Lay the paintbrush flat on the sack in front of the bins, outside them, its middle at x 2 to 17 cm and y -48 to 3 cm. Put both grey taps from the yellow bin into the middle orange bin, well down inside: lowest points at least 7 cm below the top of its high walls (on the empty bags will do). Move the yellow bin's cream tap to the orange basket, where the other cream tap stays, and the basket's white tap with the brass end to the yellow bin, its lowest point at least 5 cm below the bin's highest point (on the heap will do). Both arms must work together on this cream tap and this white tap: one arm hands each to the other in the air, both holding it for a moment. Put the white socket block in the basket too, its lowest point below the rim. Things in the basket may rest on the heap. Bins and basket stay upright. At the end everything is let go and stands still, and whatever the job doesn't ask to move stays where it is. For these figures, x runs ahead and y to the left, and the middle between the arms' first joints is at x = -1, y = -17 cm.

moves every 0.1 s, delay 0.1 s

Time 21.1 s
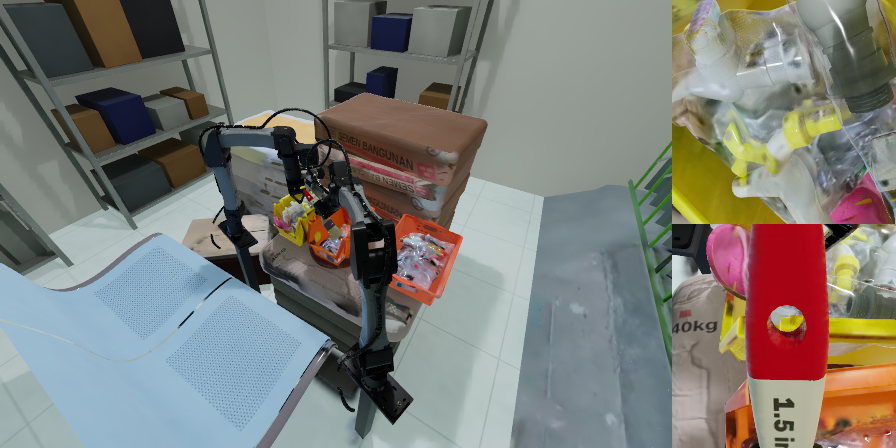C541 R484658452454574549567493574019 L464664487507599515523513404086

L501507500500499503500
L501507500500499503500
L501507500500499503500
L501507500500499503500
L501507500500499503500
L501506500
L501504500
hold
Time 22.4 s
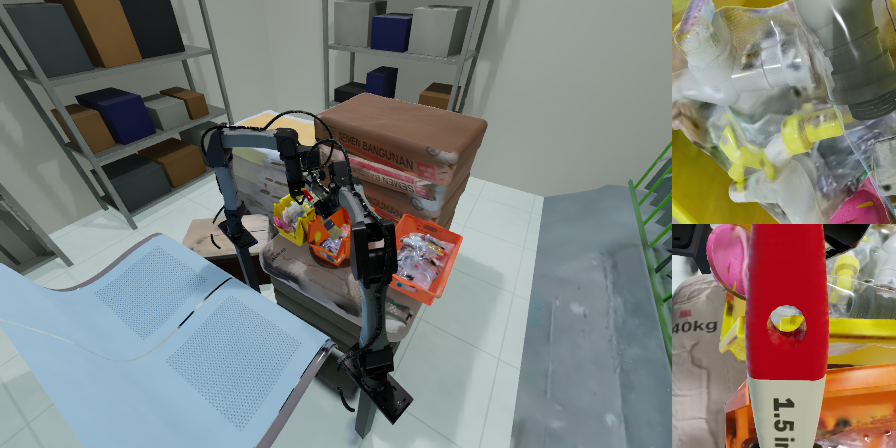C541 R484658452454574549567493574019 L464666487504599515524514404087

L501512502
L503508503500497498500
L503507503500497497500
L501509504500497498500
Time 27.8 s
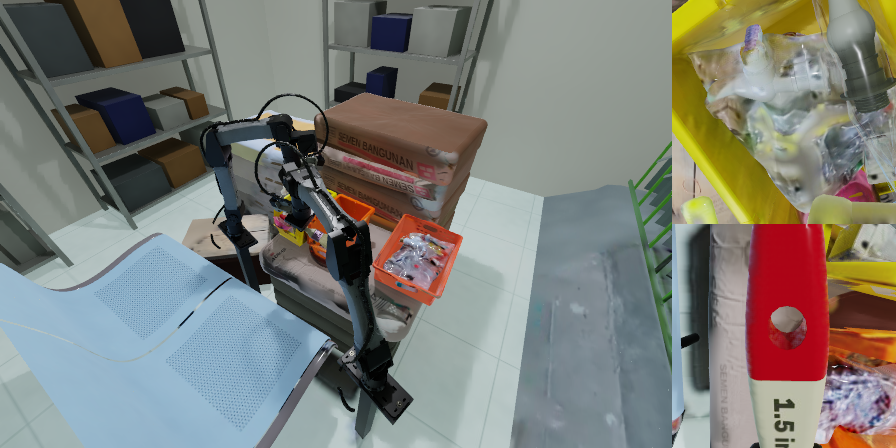C541 R472662431494596528548478585019 L465654490512598515530511405075

R514557492495502487490 L501502500
R513543499499502491490 L501502500
R509535503502502495490 L501502500
R506534505504502497490 L501502500
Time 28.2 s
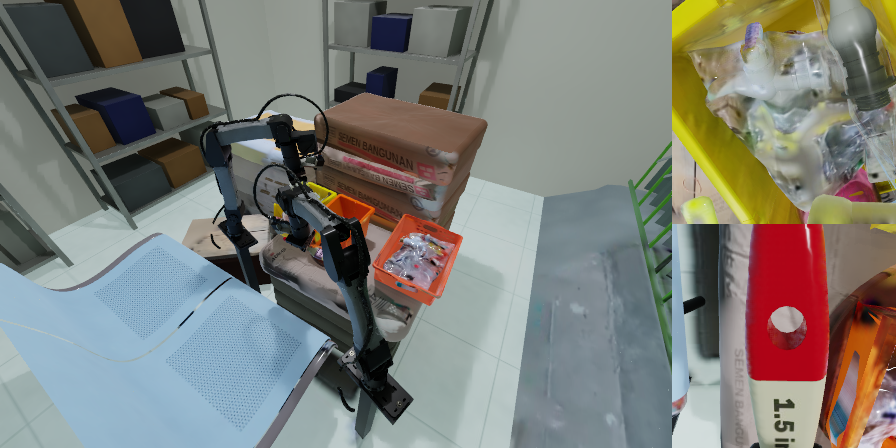C541 R473680427504598519546481587019 L465654490512598515530511405075

R507532503503501497490 L501502500
R507533502503501497490 L502502500
R506530503504501497490 L502502500
R507531502503501497490 L501502500
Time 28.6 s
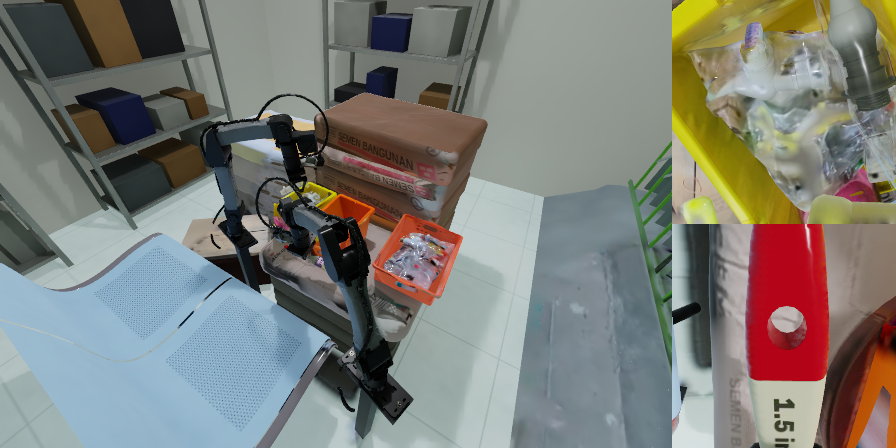C541 R473693428504598520547480586019 L465654490511598515530511405075

R507521501502501497490
R507519501502501497490
R508520500501501496490
R510524497500501495490
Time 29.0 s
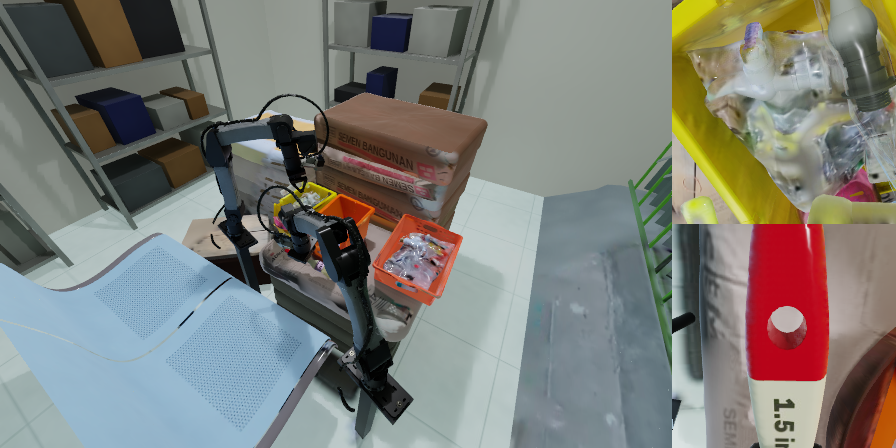C541 R473697429503597523547479586019 L465654490511598515531511405075

R510523496499501495490
R510522495499501494490
R510521496498501494490
R511522495498501494490
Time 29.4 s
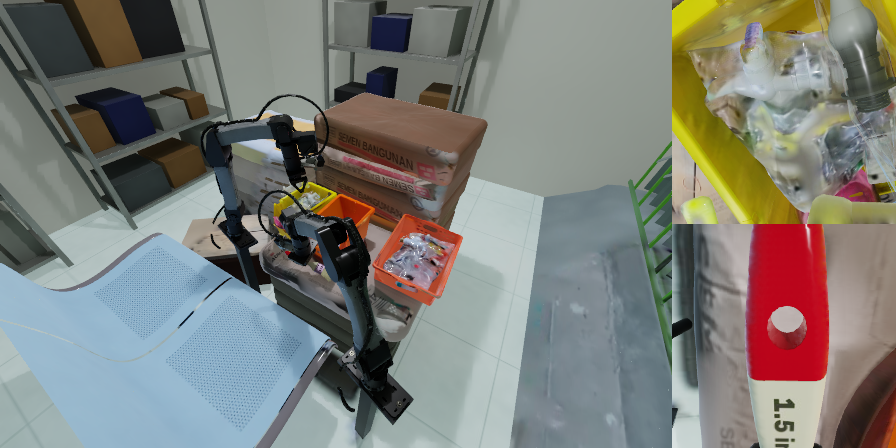C541 R472700429502597524547478585019 L465654490511598516531512406075

R512524494497501494490
R513526492496501493490
R512522493496501493490
R513519493497501493490
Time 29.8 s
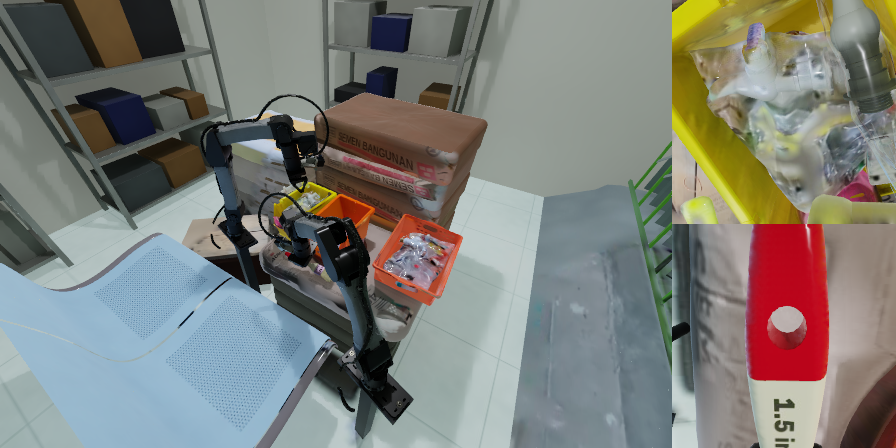C541 R472702430501597525547477585019 L465654490511598516531512406075

R513517492497501493490
R513516492497501493490
R513515492497501493490
R513514492497501493490
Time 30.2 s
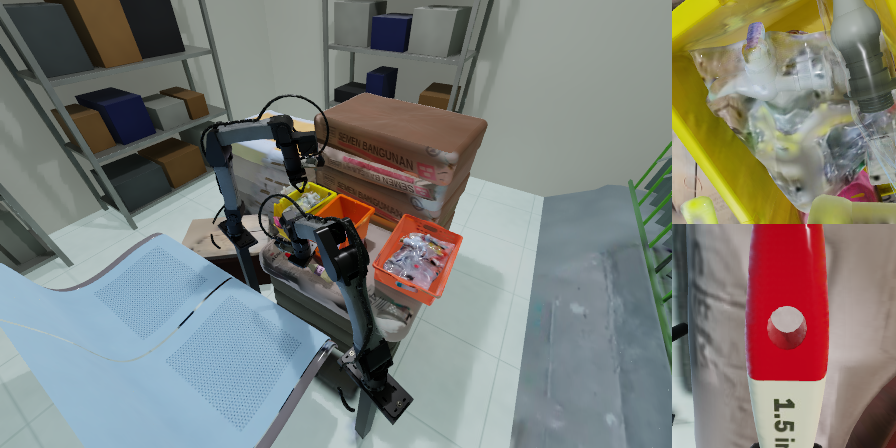C541 R472703430501597525547477585019 L465655490511598516531512406075

R513514492496501493490
R513514491496501493490
R513514491496501493490
R513514492496501493490
R513514492497501493490
R513514492497501493490
R513514492496501493490
R500500500500500500490
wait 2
R502501499
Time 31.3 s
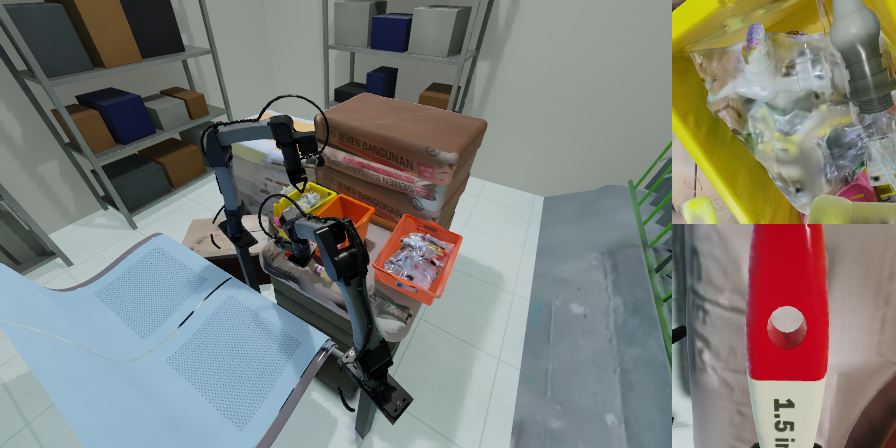C541 R471703430500597526547477585019 L465655490511598516531512406075

R503501498
R503501498
R504501499
R504501499
R504501499
R504501499
R504501499
R503501499
R503501499
R502501499
R502501499
R502501499
R502501499
R502501499
R502501499
R502501499
R502501499
R502501499
R502501499
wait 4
R503503497499500499490
R505506496498500497490
R505506496498500497490
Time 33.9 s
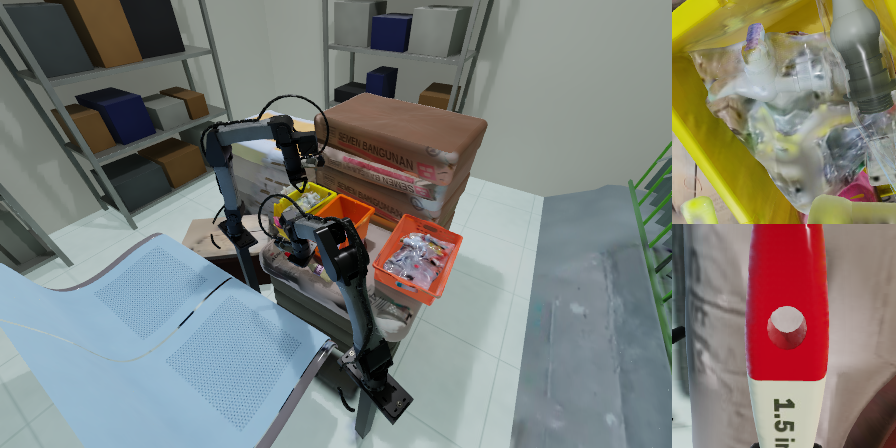C541 R472703430501597526547476585019 L465655490511598516531512406075

R506507496498500497490
R507509495497501497490
R507510495497500497490
R508511494497501496490
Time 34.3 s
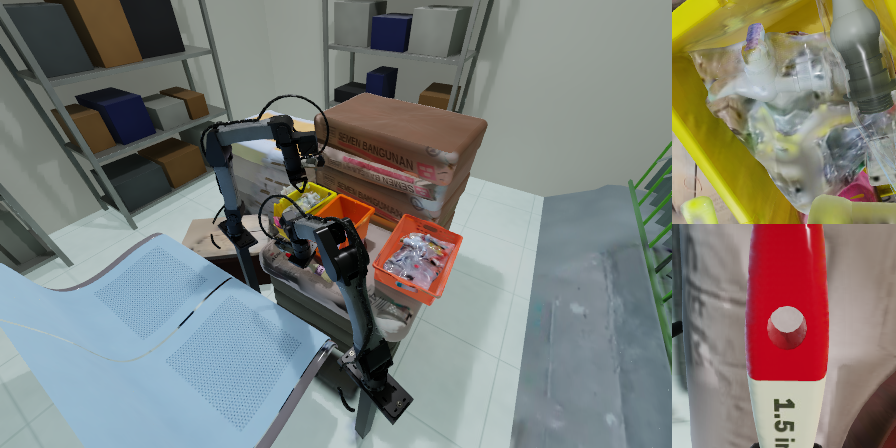C541 R473704430503597525547476585019 L465655490511598516531512406075

R508513493497501496490
R508513494497501496490
R506511495497500497490
R504509497497500498490
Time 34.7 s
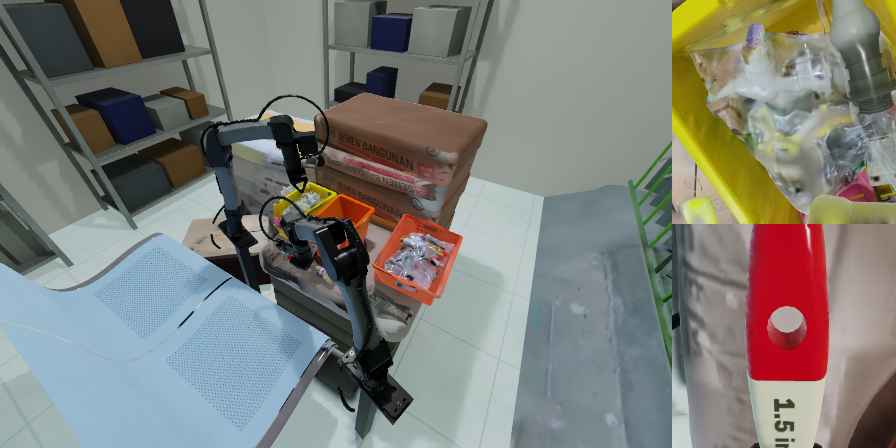C541 R474705429506597524547476585019 L465655490511598516531512406075

R504509497497500498490
R503508497497500498490
R503508498
R503508498
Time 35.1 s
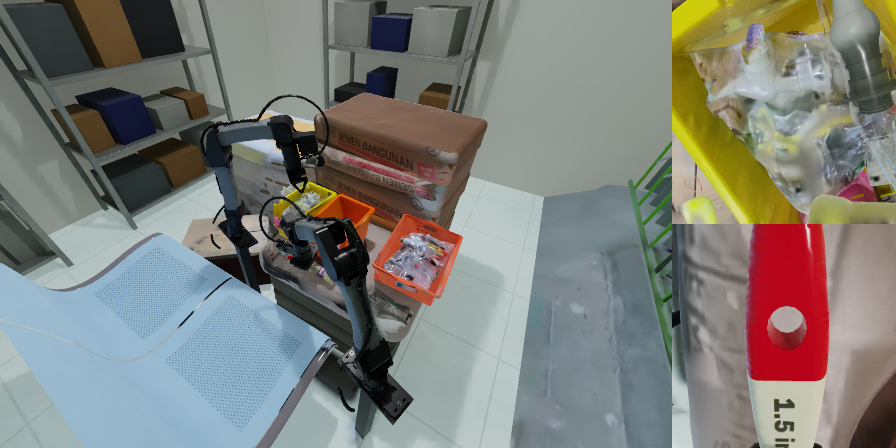C541 R474705428506597524547476585019 L465655490511598516531512406075

R502508499
R502508499
R502508499
R502508499
R502508499
R502508499
R502508499
R502508499
R502507499
R501504500
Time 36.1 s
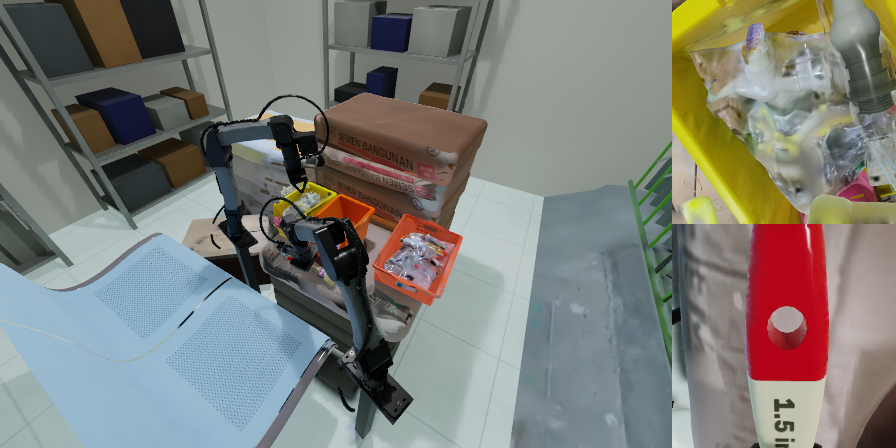C541 R475707428507597522546477586019 L465655490511598516531512406075

hold
hold
hold
R500499501501500500520 L506496495498504493490
R500499501501500500520 L513492490496508487490
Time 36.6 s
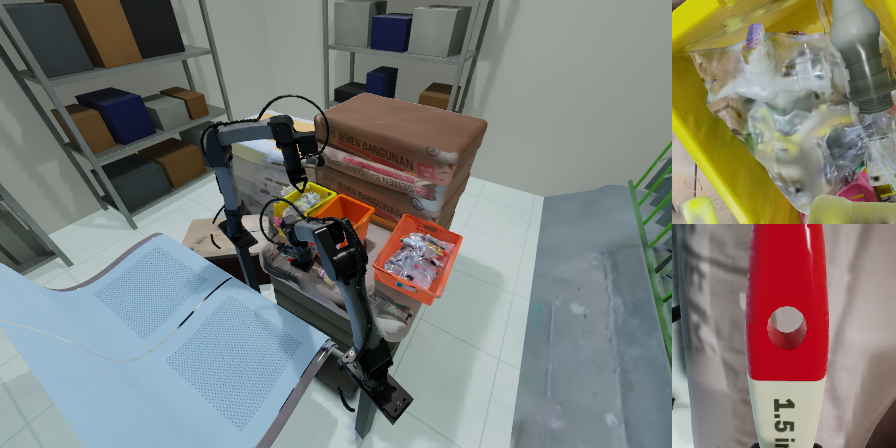C541 R475707427507597522546477586020 L466655490511598516531512406075

R500499501501500500516 L518487486494512480490
L522479483493514475490
R501485500 L521477484493514474490
R502470499 L522478485494513476490
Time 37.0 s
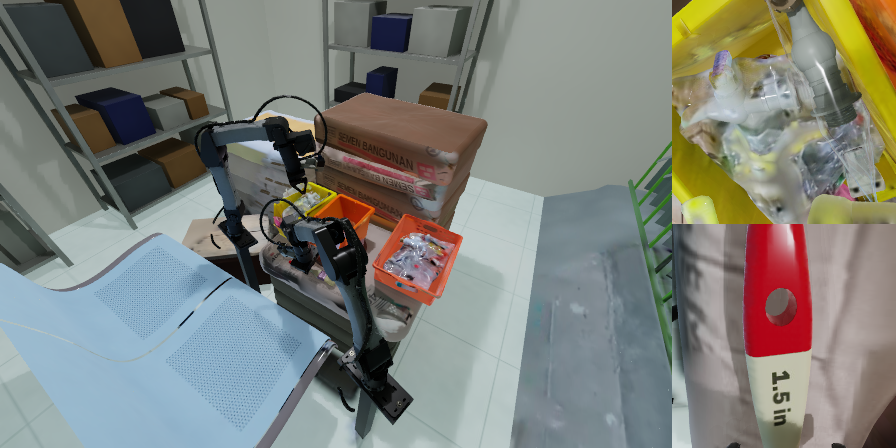C541 R475707427508597522546477586038 L469654487525596510523504403075

R502455498 L522481485494512478490
R500456500 L519483489496509483490
R502450498503500503500 L519482489496509482490
R504447496502500503500 L519480489495510481490
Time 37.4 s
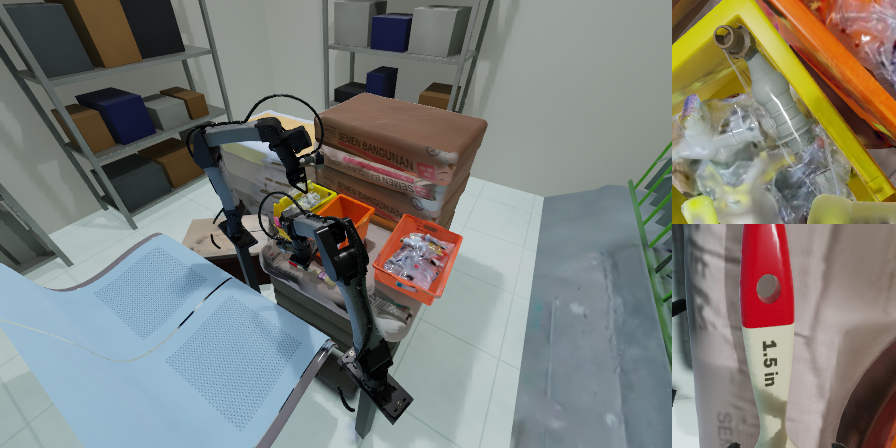C541 R475700427508597521546477586038 L473653483539592503514497401075

R505444495502500503500 L518479488495510479490
R508441496505500506508 L521475485494512476490
R513442496506500510508 L525472483493514473490
R519450497509501515505 L528469482492515470490
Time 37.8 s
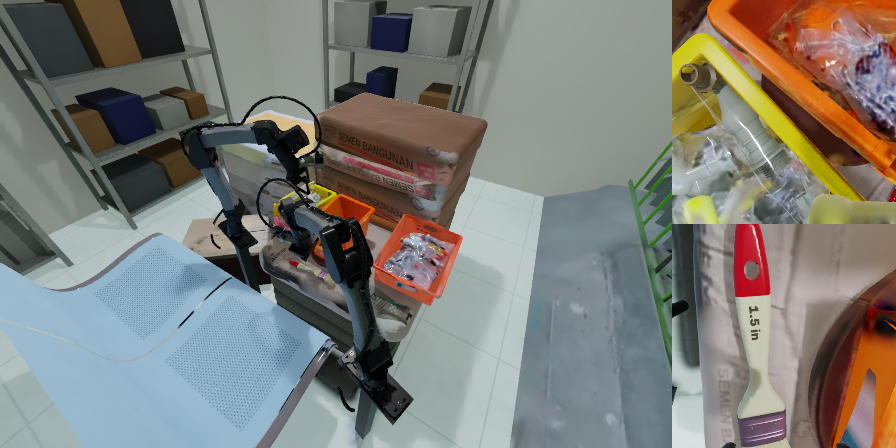C541 R476687427506597524547476585043 L476652479550586494504491400075

R520458500512501519500 L530467482492516468490
R519468500514500521510 L530464481492516467490
R514470505516499523510 L530461480492517466490
R510469510518498525505 L530458479492517466490
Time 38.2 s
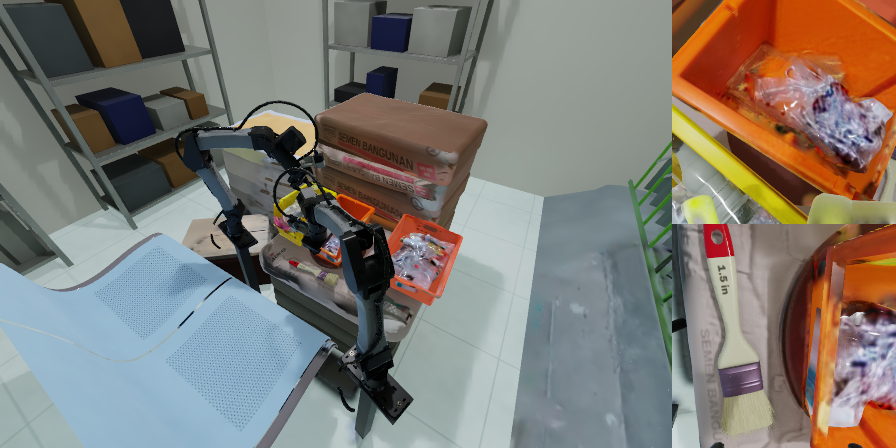C541 R486676426495594533555475580053 L481650475565574480489483402075

R508466513520498527500 L529456479492517465490
R508464513521498527510 L528455479492517464490
R507462513522497527510 L527453480492517464490
R506461514523497527505 L525451480493518463490
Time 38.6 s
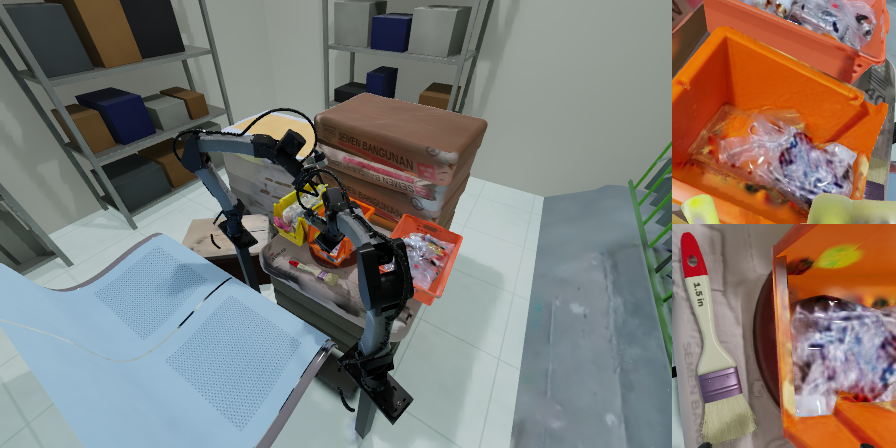C541 R494671427478586546564477574062 L488648470575556465472479406075

R506460513523496526500 L524449480493518463490
R507459512524496526510 L523451480493518463490
R507457512524496526510 L523454480493518464490
R508455510525496526505 L521455481493517465490
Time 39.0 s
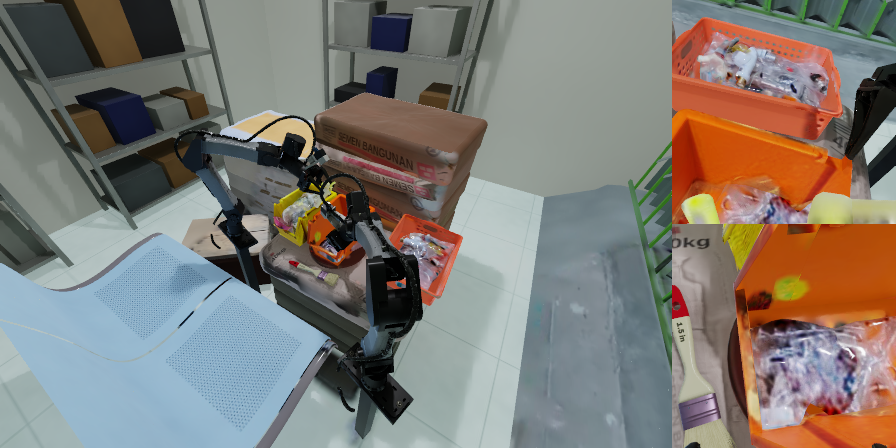C541 R501666429462571560571480568072 L495642464580533450454481413075

R508453510525497526500 L519454481492517465490
R509453508525497526510 L516459481494514468490
R509451508525496526510 L514466481495512472490
R510450507526496525506 L512475482497508478490
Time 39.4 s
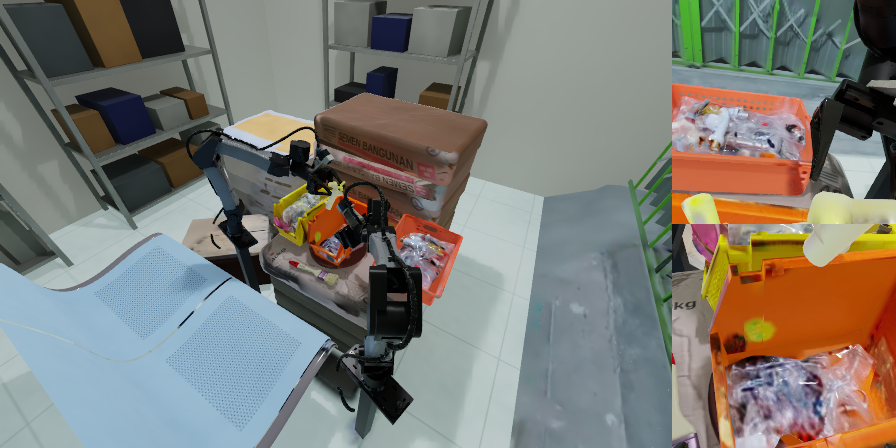C541 R508659432452550572578486562082 L503640460578512439440486421075

R511449505526496525500 L511483481498506483490
R512448503527496524508 L505484486499504487490
R511448502526496522508 L501483493500502489490
R506454500522496516500 L499480499500501490490
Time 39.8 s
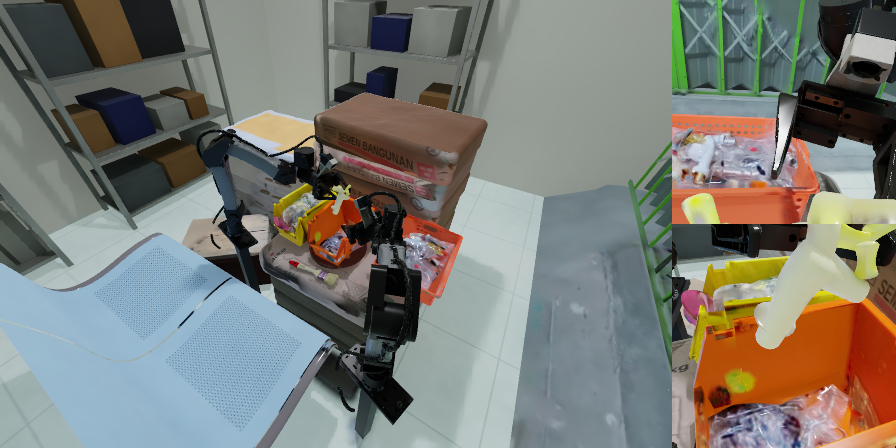C541 R515652435446524581582495557090 L507640455575504434435489425075

R501463503519496513500 L498481500500500491490
R498471505517496512500 L498483500500500492490
R496480506513497508500 L498484500500500492490
R494485505510497505500 L498484500500500492490
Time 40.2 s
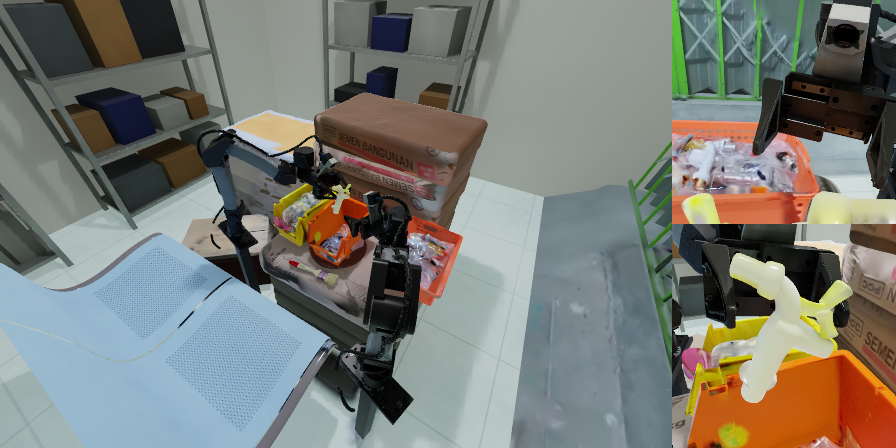C541 R517646438444505582583499556092 L507639455575503434435491425075

R492485502508497502500 L498484500500500493490
R493488502507498501500 L498484500500501493490
R491491503506498500500 L498484500500501493490
R490492504506498500500 L499484500500500493490
